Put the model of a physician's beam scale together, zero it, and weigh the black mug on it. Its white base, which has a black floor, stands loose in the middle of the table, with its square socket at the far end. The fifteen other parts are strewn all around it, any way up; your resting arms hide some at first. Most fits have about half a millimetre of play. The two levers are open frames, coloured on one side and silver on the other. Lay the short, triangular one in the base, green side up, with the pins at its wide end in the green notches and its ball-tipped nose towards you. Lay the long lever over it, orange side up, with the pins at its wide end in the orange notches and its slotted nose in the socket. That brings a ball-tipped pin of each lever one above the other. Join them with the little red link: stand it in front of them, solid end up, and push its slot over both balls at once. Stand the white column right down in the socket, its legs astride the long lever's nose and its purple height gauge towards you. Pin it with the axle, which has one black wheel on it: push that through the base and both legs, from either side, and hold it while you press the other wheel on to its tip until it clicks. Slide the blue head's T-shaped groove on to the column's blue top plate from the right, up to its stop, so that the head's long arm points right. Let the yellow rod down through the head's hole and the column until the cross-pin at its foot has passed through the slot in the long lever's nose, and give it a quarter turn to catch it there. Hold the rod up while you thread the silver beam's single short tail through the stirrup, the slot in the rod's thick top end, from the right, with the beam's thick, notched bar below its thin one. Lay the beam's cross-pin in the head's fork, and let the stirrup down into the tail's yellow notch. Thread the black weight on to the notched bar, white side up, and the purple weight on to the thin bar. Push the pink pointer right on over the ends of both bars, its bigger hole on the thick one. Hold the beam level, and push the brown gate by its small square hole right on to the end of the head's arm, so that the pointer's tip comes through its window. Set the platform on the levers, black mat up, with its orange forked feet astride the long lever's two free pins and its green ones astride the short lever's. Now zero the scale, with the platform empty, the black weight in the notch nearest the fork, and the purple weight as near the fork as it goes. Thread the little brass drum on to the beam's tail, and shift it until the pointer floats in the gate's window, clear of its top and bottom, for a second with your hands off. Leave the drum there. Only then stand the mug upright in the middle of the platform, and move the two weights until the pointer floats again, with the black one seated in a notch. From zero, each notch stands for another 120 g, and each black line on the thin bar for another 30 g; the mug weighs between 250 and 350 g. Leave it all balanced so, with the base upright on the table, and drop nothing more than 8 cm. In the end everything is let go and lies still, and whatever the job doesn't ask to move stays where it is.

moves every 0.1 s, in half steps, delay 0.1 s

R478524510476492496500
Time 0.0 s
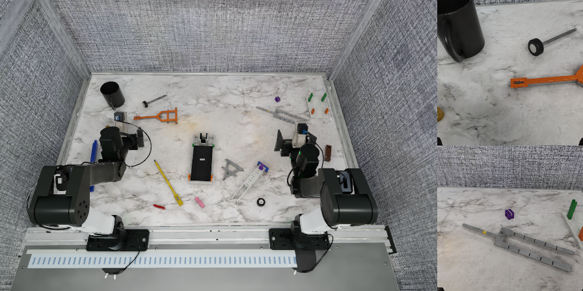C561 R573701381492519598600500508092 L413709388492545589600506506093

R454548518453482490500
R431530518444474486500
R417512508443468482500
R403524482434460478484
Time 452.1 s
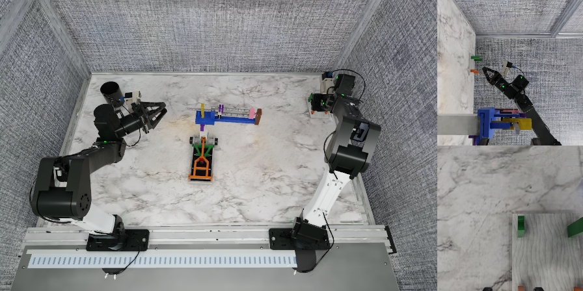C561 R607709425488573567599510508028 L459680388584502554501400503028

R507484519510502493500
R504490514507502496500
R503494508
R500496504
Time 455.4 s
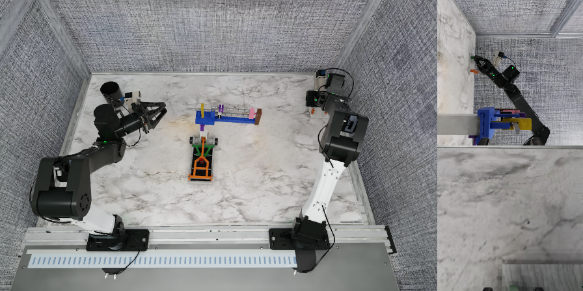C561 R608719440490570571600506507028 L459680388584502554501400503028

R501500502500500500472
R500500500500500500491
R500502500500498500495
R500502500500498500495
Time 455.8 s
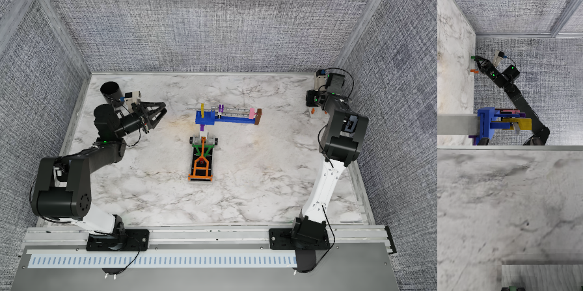C561 R608719440490570571600506507006 L459680388584502554501400503028

R500502500500498500495
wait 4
R497474502501502502495 L512492485499498506514
R494446506502506503495 L524484470499496510514
R462414511511510510495 L547452444508498516531
R427390516519512514495 L567436426514500522524
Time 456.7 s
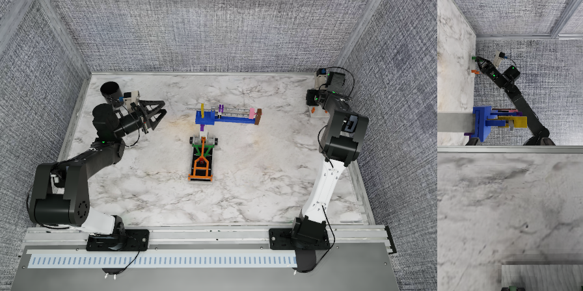C561 R608718441490570571600507507006 L460676385583503555503400502047

R393366515525514520495 L573430417516500525536
R377338513531514523495 L569432422516498528524
R381322508538518526495 L568426428517498527515
R391322501540520529495 L567420431519498526500
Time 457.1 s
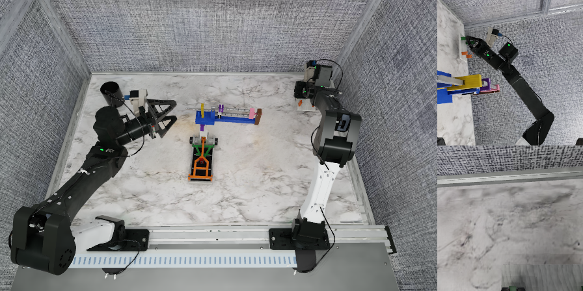C561 R590706443485564576598516505006 L472660370585504552511401489089

R400334489539522534495 L559434440517500520500
R400342481536520537495 L548448452514500517500
R399344470534518542495 L526482481507496515500
R398338464535516544495 L512502500502494511500
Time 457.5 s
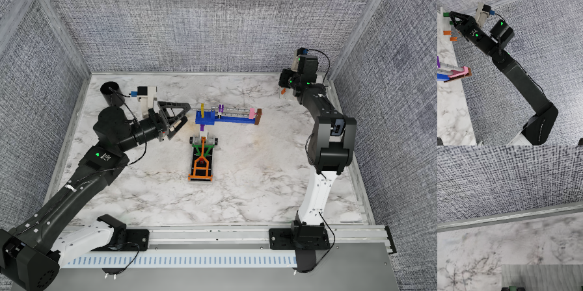C561 R570687442480550585595531504006 L482646359587504549517404477092

R400336452538514547495 L503508508501494509500
R401334447537514550495 L503504505502498506500
R408334438535512554495 L506498501
R412336430534510557495 L506494501
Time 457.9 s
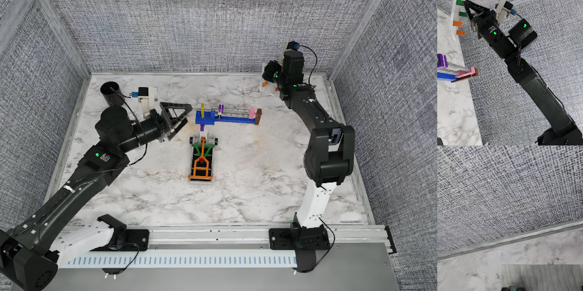C561 R551670436473534590587550507006 L482647359586508551521405478092

R419340419532508560495 L506492501
R424344411531506563495 L506494501
R428342404530502569495 L506498501
R433342396529500571495 L504502502
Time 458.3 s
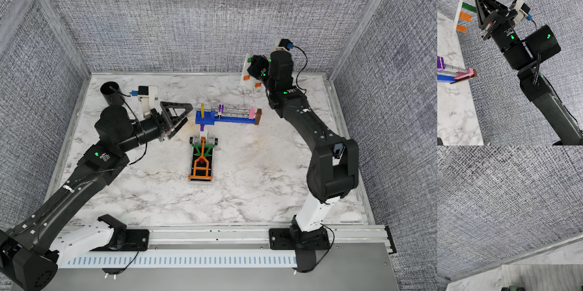C561 R534652424466516592570570514006 L482646359586507551522405477092

R443346382530496580495
R450352368530492588495
R458384353527486597495
R458408343526482602495
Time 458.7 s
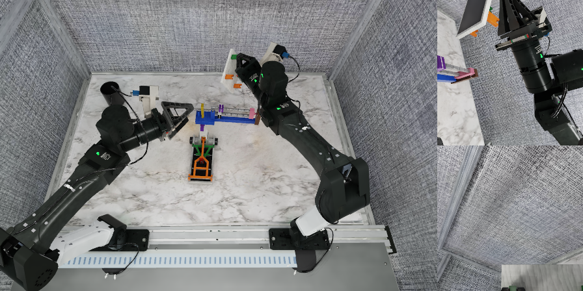C561 R521637407458494590541588525006 L483647359586508551522405477092

R469450341517476601495
R477476343511474598495
R500482367508478583495
R516476388508482571495
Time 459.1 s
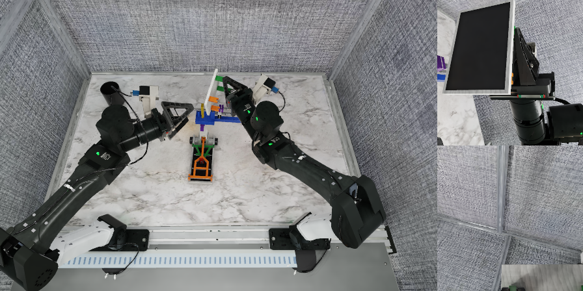C561 R510640384451475584499596528006 L483647359586508551522405477092

R528456429510492553495
R534448457511500538495
R533448477510504527495
R527460480509504518495
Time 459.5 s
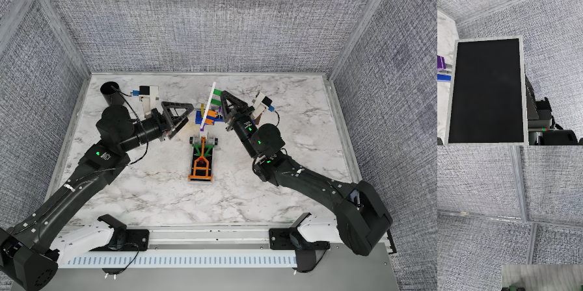C561 R509641375452465581478594527006 L483647359586508551522405477092

R524470482506502513495
R522474483507502510495
R519478485505502508495
R512488492503502505495
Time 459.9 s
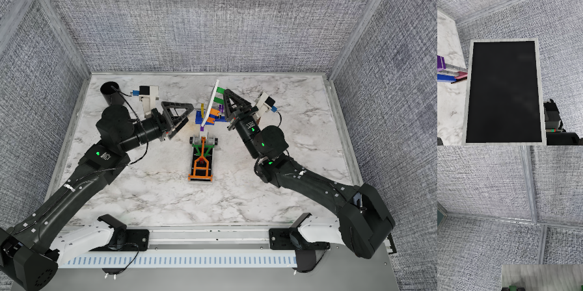C561 R512637373454461580473592530006 L483647359586508551522405477092

hold
R498506501
R498506501
R497504499
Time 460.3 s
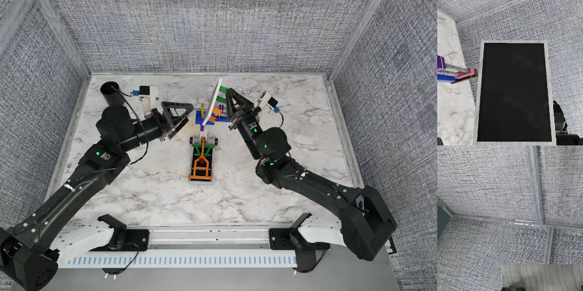C561 R513636372456459580472591531006 L483647359586508551522405477092

R498504501
R497504499
R497504499
R498504501
R498504501
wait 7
L521498515502498499500
L542496528
L542496528
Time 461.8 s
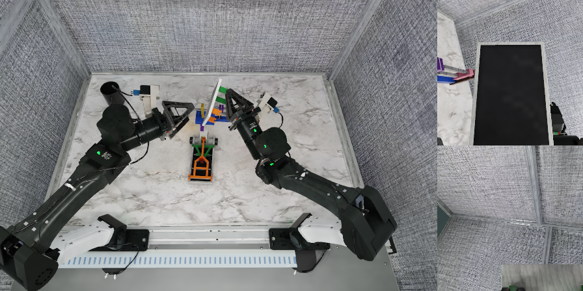C561 R513637372456459580472591531006 L484646360586507550522405476092

L536498527
L529494522
L523492516
L520498513
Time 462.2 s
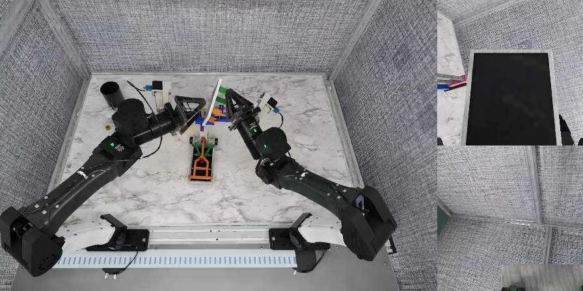C561 R513637372456459580472591531006 L491647364586508550522405477092

L518500512500498500500
L514500507
L509498506
hold
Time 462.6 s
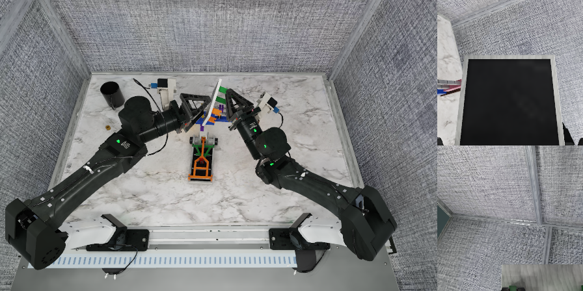C561 R513637372456459580472591531006 L494647366586508550522405477092

hold
hold
hold
L508500505
L513500509
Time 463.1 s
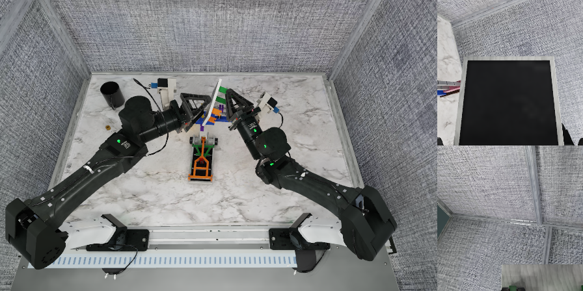C561 R513637372456459580472591531006 L494647366586508551522405477092

L516500511
L515502509
L513502509
L513502509
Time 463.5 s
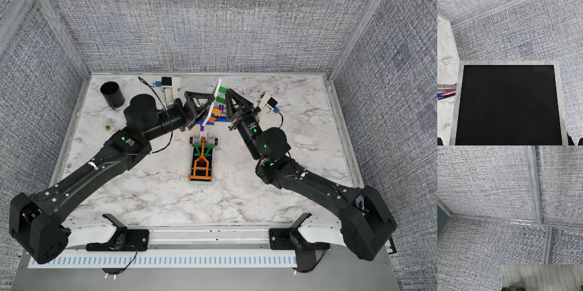C561 R513637372456459580472591531006 L496647367586508551522405477092

L512500507
L508500505
hold
hold
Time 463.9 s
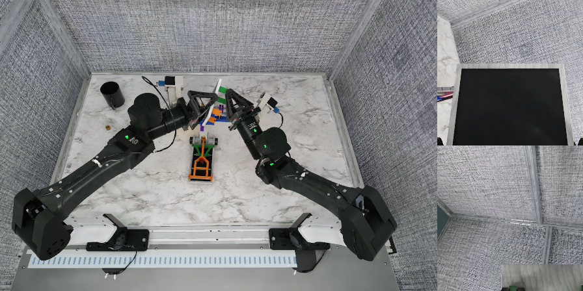C561 R513637372456459580472591531006 L498647368586508551522405477092

hold
L500500500500500500460
L500500500500500500460
L500500500500500500460
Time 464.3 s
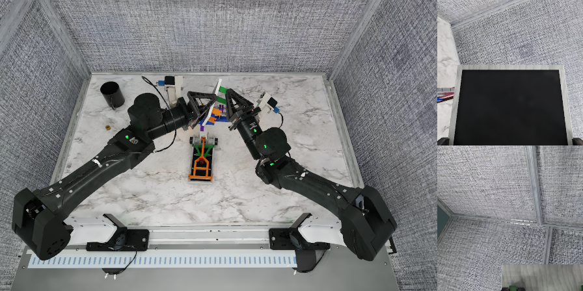C561 R513637372456459580472591531006 L498647369586508551523405477080

L500500500500502500460
L500500500500500500460
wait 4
R500500500500500500523
R500500500500500500523
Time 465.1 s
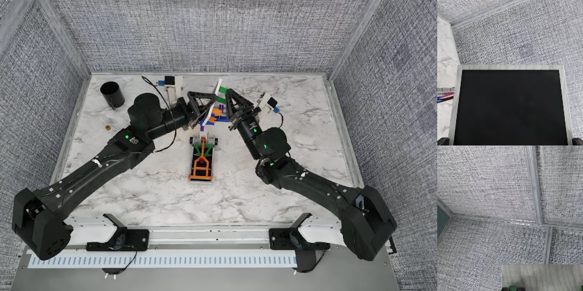C561 R513637372456459580472591531008 L498647369586508551523405477080

R500500500500500500517
hold
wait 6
R515518479497500499500
R530536454495502496500
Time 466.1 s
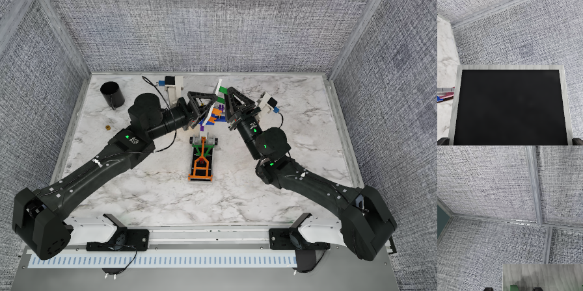C561 R513637372456459580472591531027 L498648369586508551523405477080

R536562427487496491500
R537572414484490489500
R537604424468482480500 L483526478498488523490
R536634438452478474500 L469554456494476547490
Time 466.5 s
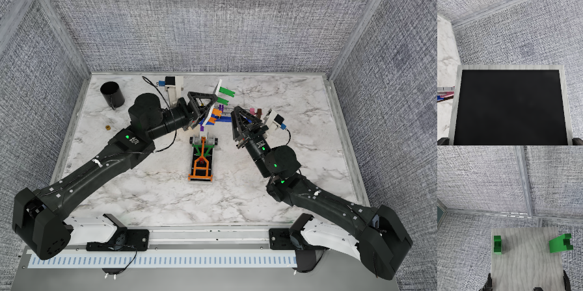C561 R518646360452465580475593526027 L498648368585509551523405478080

R534654449438474471500 L461570421500474569490
R533670455429470467500 L454574403504474581490
R518682458423468466500 L449610433506472591490
R505690452419466467500 L443646468505466599490
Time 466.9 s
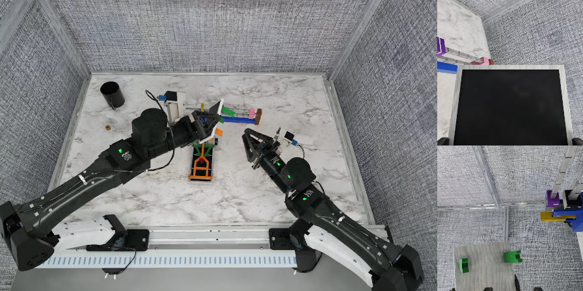C561 R527661352442488581485599504027 L497652353577528557547415478080

R482690447417464468500 L440680496503464608490
R476684444420466468500 L440690503502464610490
R476654451430472473500 L447686506504470609490
R481628460443480478500 L449678506505474604490
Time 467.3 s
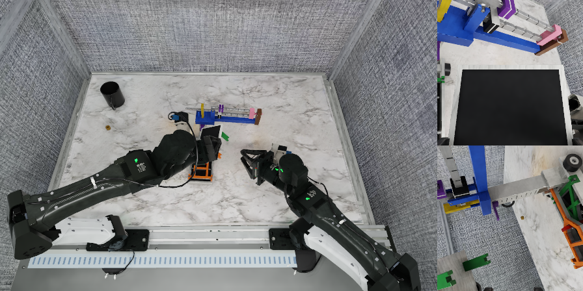C561 R525687347432527568505594467027 L493672349550557565582444485080

R490574470464488488500 L446662530508476593490
R496532483480494499500 L444646546507480581490
R498508489491498504500 L447610554507484559490
R498500494495500503500 L452582555505488542490
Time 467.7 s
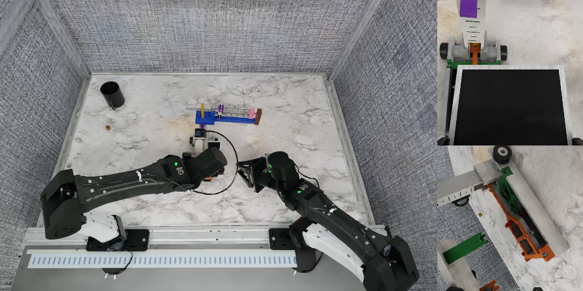C561 R524700344431546556516585450027 L491695351519571568598482492080

R500500496 L454558551506490527490
L457554547504492524490
L460548530501494521490
L463538517500496522490
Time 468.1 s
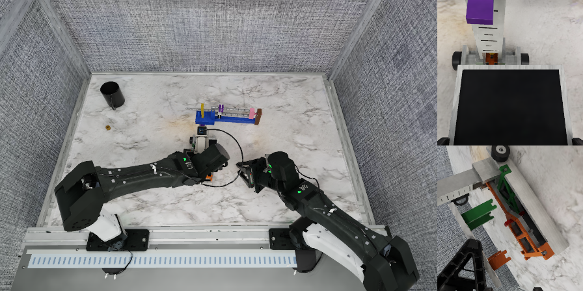C561 R524700343431546556515585449027 L489701358510571570599490496080

L464530504500498519490
L465526501499498517490
L464526499498496518490
L464526499498496518490
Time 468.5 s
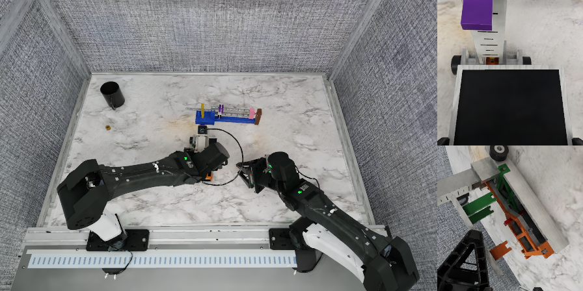C561 R524700343431546556515584448027 L489703360510570570599491495080

L467524500496496517490
L473520498497498514490
L482514498498498511490
L492506498
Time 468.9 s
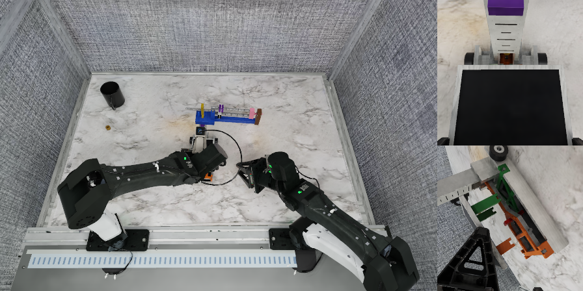C561 R524700343431546556515584448027 L485705360505571570600497497080

hold
hold
L504496500
L504496500
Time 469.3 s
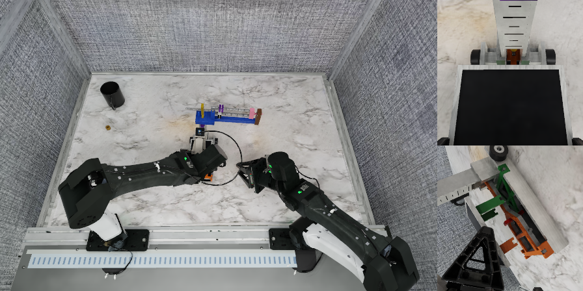C561 R524700343431546556515584448027 L484706360502572570600500497080

L504496500
L504496500
L504496500
L504496500
L506496501
L504496500
L503496501
L503496501
L503496501
L503496501
L504496502
L504504502
L507512503502500496490
L505512504
L503520501
L497526499
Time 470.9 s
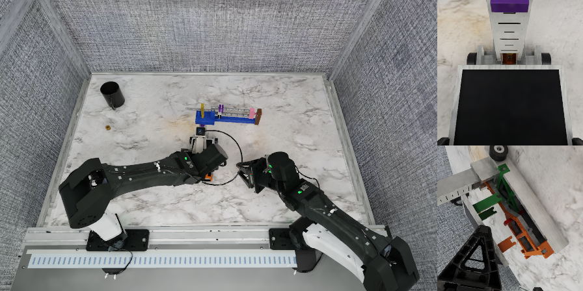C561 R524700343431546556515584448027 L485705360504571570600497497079

L495532496
L492532495
L492528495
L493522497
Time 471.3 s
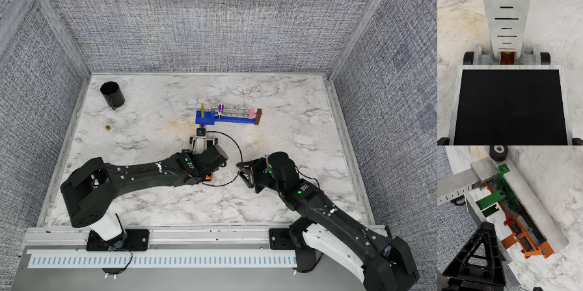C561 R524700343431546556515584448027 L486707361504571571600497497079

L493522497
L492522495
L492522495
L491524494
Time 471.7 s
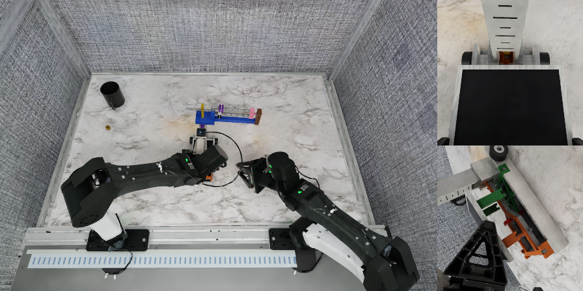C561 R524700343431546556515584448027 L486707361505570571600496497079

L492522495
L492520495
L495516496497500502490
L495514496
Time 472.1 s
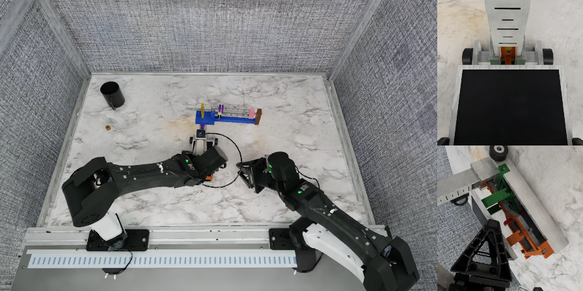C561 R524700343431546556515584448027 L485709360504571571600497497079

L495514496
L495512496
L495512496
L497512495
L497510495
L499506498
hold
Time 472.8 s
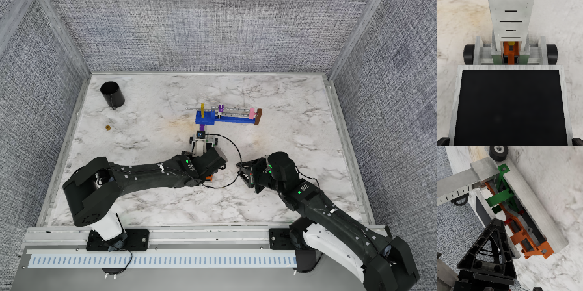C561 R524700343431546556515584448027 L485710360503571570600499497079

hold
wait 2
L502502499
hold
L500504500
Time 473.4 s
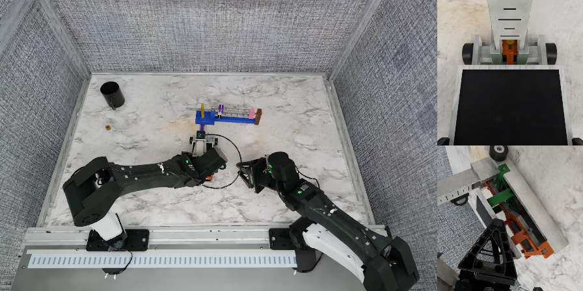C561 R524700343431546556515584448027 L485710360504572570600498497080

hold
L500504500
L500504500
L500504500
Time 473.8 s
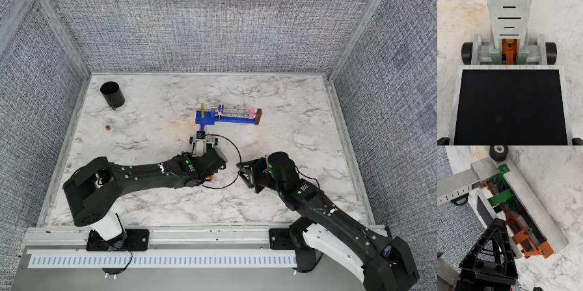C561 R524700343431546556515584448027 L485711360504572570600498497080

L500506500
L500504500
L500504500
L500504500
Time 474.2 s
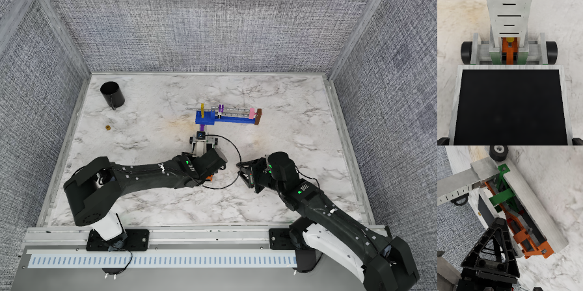C561 R524700343431546556515584448027 L485711360504572570600498497080

L500504500
L500506500
L500506500
L500506500
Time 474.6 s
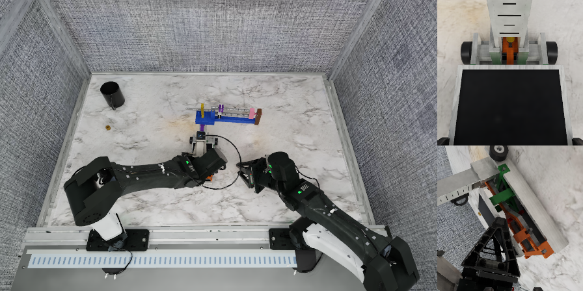C561 R524700343431546556515584448027 L485712360504572570600498497080

L500506500
L500508500
L502506499
L501502502
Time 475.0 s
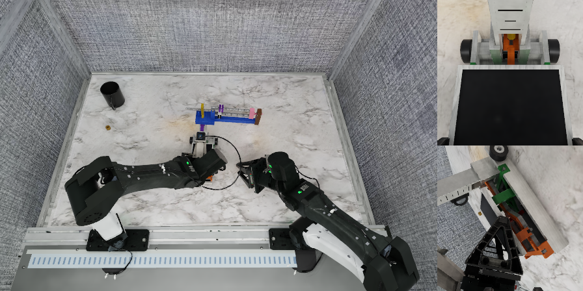C561 R524700343431546556515584448027 L485713360503572570600498497080

L501500502
hold
L500502500
L500504500
L500504500
L500504500
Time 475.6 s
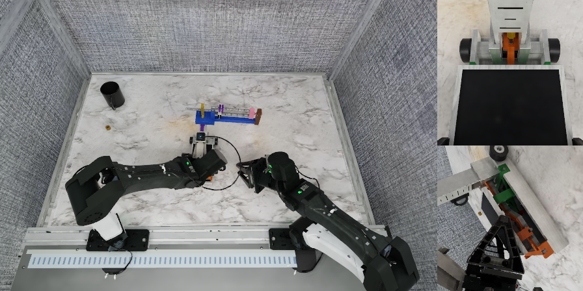C561 R524700343431546556515584448027 L485713360503572570600498497080

hold
hold
hold
hold
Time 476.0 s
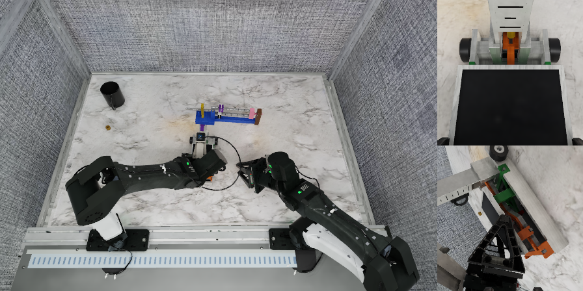C561 R524700343431546556515584448027 L485713360503572570600498497080

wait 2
L500500500500498500514
L500500500500498500513
L500500500500500500512
hold
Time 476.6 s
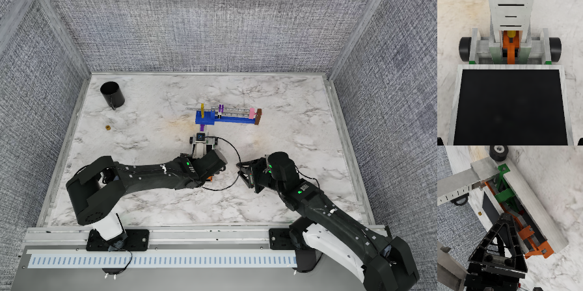C561 R524700343431546556515584448027 L485714360503572570600498497091

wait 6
L495490492499498503500
L492482484498498504500
L491468475
L492450472499500503500
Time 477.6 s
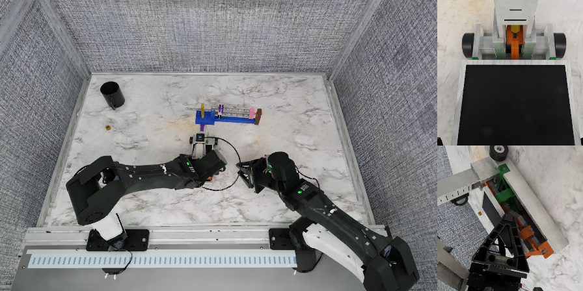C561 R524700343431546556515584448027 L484715359501573568600500498092

L493422471500502500500
L487408473497502499500
L453398497493498497500
L420396516489494498500
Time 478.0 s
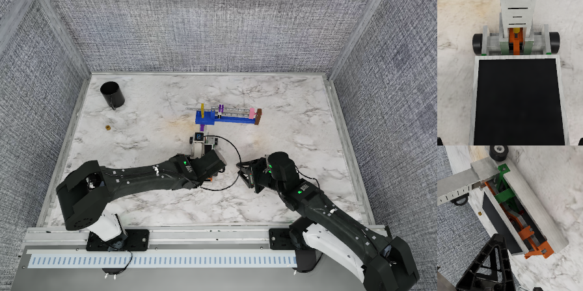C561 R524700343431546556515584448027 L483705355502574567600500496092

L390400536484492498500
L380404546484494498500
L377434549482496498490
L375462550482498498490
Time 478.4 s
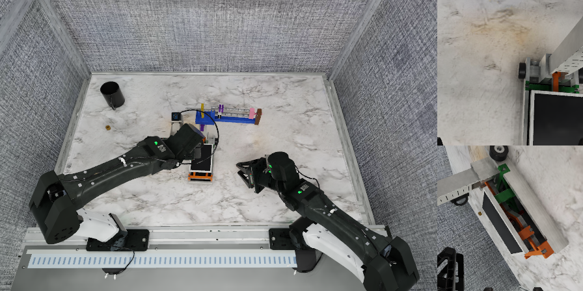C561 R524700343431546556515584448027 L465690363499577564600496506090

L372500549480500499482
L376520547480502499487
L380532546482502498481
L381544548483502496487
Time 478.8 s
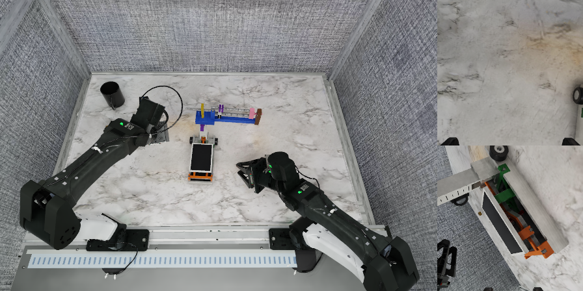C561 R524700343431546556515584448027 L441690372494583555598496517067

L384554553483502496481
L385558558483502496487
L384554560483502496489
L384542568488500496495
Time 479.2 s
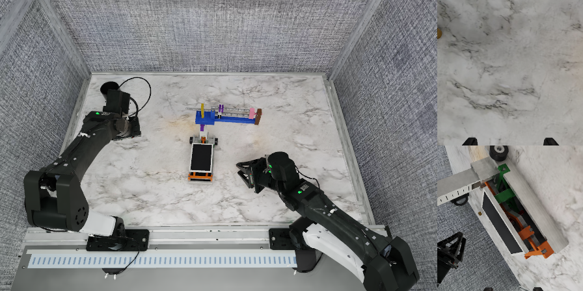C561 R524700343431546556515584448027 L417700379490590543597499526044

L382530576492498495500
L380530575494496494500
L398526563495498496500
L417524551495500496500
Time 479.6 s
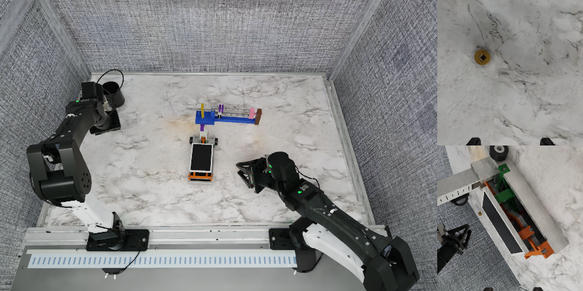C561 R524700343431546556515584448027 L395709389488593534594500533041

L460508530
L489498519501506497500
L504492507501506497500
L506490506
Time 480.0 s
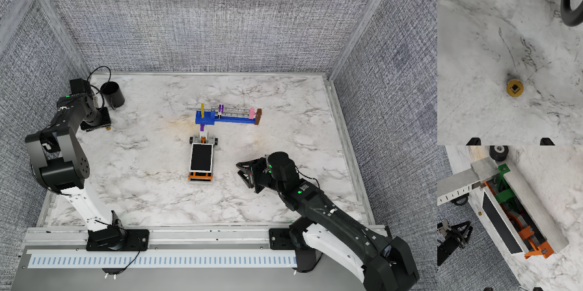C561 R524700343431546556515584448027 L387712393488594532594500534041

L506490506
L505490508
L504492507
L503496505
